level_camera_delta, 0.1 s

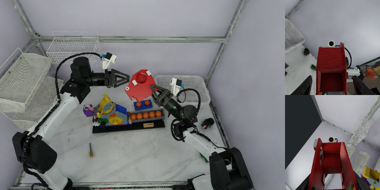R 47 499 467, -75 -43 51, -9 82 56, 56. L -62 467 490, 99 5 9, 9 -82 -57, 67. Camera 891, 1 76 65, 100 -1 0

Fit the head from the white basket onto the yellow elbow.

R500498500500500500460 L510498506501497499501
